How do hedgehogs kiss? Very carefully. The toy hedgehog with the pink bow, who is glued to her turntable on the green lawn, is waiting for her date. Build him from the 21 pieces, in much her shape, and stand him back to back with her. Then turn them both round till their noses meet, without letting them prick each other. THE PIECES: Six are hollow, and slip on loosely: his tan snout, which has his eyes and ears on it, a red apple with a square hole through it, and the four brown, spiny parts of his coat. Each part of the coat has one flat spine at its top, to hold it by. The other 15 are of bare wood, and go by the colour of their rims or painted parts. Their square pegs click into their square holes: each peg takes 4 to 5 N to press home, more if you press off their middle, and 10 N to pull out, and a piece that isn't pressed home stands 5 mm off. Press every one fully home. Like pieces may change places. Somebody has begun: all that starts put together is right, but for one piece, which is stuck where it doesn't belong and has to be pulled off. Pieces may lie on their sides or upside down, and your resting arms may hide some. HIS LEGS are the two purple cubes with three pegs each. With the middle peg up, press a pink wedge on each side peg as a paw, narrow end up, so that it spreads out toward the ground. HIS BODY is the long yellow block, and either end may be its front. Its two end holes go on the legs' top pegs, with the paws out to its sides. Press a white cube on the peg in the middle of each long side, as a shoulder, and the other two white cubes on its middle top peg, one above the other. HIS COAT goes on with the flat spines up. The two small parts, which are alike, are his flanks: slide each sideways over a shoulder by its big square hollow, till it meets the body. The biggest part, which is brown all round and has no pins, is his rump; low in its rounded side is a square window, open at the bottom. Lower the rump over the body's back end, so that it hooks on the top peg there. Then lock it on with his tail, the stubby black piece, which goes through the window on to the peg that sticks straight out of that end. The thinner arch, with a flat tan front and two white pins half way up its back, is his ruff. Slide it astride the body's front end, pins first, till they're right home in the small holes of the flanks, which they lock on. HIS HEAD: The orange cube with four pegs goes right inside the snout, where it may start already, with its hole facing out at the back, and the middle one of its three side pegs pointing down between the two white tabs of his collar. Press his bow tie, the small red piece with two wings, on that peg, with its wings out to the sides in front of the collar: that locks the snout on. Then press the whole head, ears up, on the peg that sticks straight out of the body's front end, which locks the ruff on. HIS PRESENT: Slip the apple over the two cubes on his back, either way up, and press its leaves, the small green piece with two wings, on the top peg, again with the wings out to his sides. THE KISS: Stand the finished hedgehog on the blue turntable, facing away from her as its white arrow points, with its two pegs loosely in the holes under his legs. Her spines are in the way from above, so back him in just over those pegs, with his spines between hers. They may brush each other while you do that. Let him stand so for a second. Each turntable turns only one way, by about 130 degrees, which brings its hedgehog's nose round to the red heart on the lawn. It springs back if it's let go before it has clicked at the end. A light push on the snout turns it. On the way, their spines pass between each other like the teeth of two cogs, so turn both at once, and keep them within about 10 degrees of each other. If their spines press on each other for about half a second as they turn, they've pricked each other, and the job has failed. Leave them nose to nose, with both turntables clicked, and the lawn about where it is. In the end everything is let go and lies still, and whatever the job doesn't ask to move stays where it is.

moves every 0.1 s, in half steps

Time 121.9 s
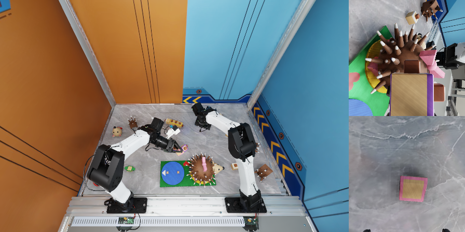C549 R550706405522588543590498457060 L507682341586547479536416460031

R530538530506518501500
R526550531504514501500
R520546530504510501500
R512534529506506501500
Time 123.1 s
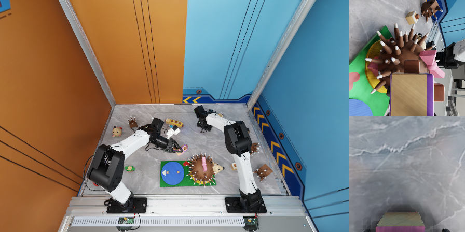C549 R556720411526587541587498450060 L507682341586547479536416460031

R500500516506500503500
R500502512
R499502510
R501502506
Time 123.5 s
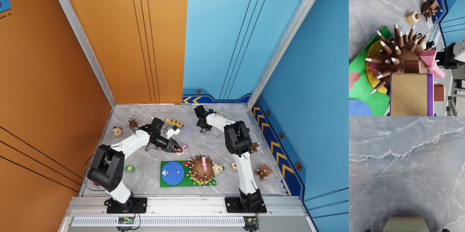C549 R556719413525587543587499450060 L507682341586547479536416460031

R503504506
R503504506
R503504506
R503504504
R503504504
R503504504
R500504502
R500504502
R500504502
R500504502
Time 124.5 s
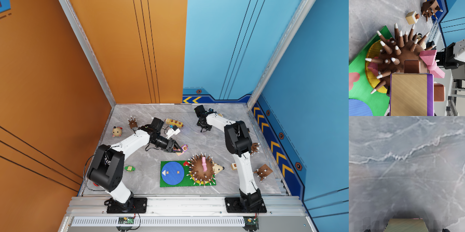C549 R556719413525586544587500450060 L507682341586547479536416460031

R500504502500502500460
R500504502500502500460
R500504502500502500460
R500504502500502500471
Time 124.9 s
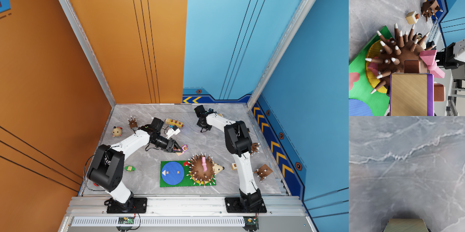C549 R556719413525586544587500450031 L507682341586547479536416460031

R500504502500502500471
R500504502500502500471
R499474496498500502490 L516516516497504496490
R499444490496498503490 L535534532497510494490
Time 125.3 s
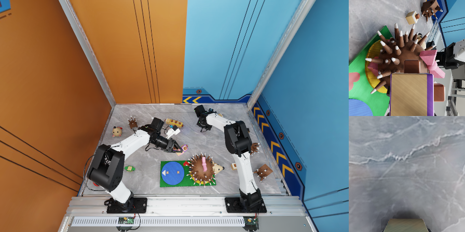C549 R556719413526587543587499450031 L507683342586547478536415461031

R498430488494498503490 L542540539497510492490
R494424489492498515490 L553544547498514488490
R492424485487498526490 L557536549500516484490
R493428481486498530490 L560528552502518482490
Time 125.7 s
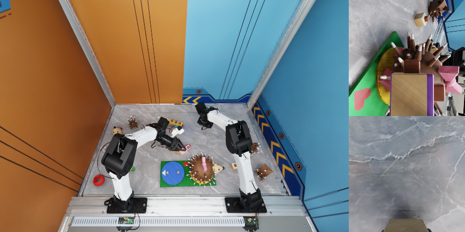C549 R557714413522590538587500450031 L513692349584546472535414463031

R488432467481498537490 L557532549502518482490
R478436457480498543490 L554534541500518482490
R470440445478498547490 L540522525498514484490
R466438444479498551490 L525510509498510486490
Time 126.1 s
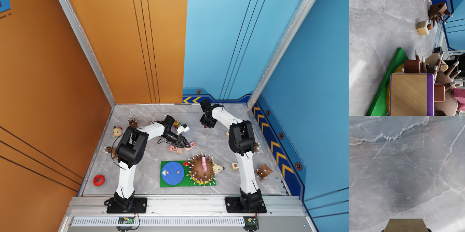C549 R556712408507596526586507449031 L520698356585542468529413461031

R464436440477498554490 L512498496497506490490
R463438434475498554490 L510494497499506490490
R462442428473496554490 L510496499499504490490
R462442424473496554490 L510496499499504492490
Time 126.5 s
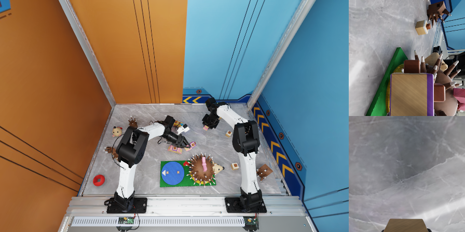C549 R554709401485598513582520446031 L520697356585541467528412461031

R461444422471496556490 L510496499499504492490
R461444421471496556490 L510496499497504492490
R461444421471496556490 L510496499497504492490
R461442419471494556490 L510496499497504492490
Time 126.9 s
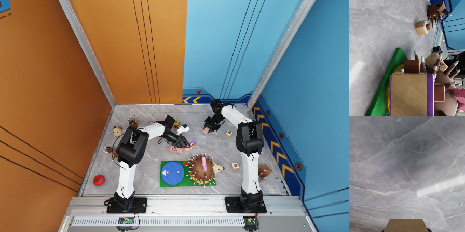C549 R551708393464593499575528441031 L520697356585541467527412461031

R459438421474494558490 L508496499497504492490
R459434423474494558490 L510496499497504492490
R459432423474494558490 L508498499499504494490
R459430423474496560490 L508500499499504494490
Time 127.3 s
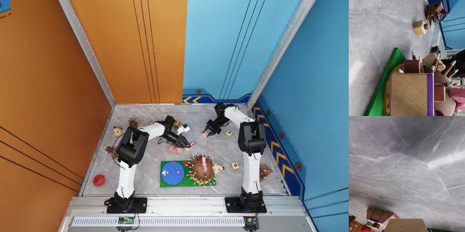C549 R548706384444582486568535436031 L520697355585540466526412461031

R457432421472496560490 L506502501499504494490
R457432423472496560490 L506500501499504494490
R448428430474498560490 L506502501
R445432437476498558490 L506502501
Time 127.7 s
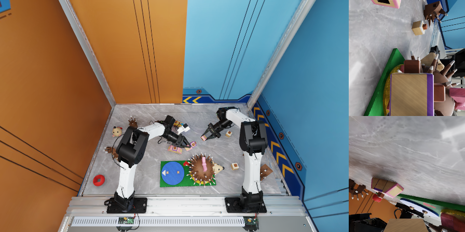C549 R544703375428565475560541432031 L521696355585540466525412460031

R450438446478500549490 L506504499
R453446454483500539490 L506504499
R456456460486500528490 L506504499
R459460463489500522490 L506504499
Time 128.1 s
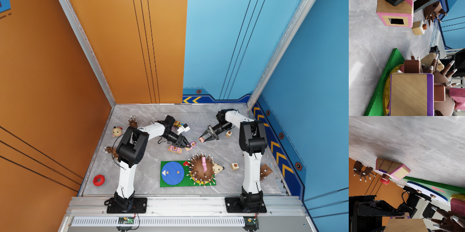C549 R540700371420553471555544429031 L521696355585540466525412460031

R461460467493500519490 L506504499
R466460472494502517490 L504504499
R477462483496504515490
R485464490497504510490
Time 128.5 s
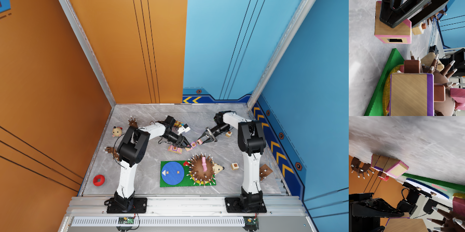C549 R537702369420551469555543428031 L521697355586538465524411461031

R489464493499504510490
R491464491499504510490
R490464489499502510490
R490462487497502510490
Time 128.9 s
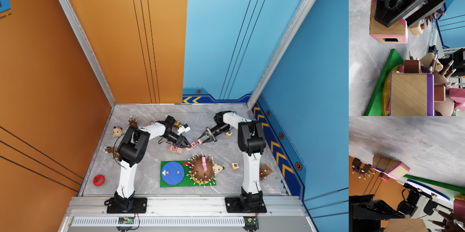C549 R537702369420551470555544428031 L521697355586538465523411461031

R488462487497502510490
R488462487497502510490
R488462487497502510490
R490462487497502510490
R490462487497502510490
R490464487497502508490
R492464487497502508490
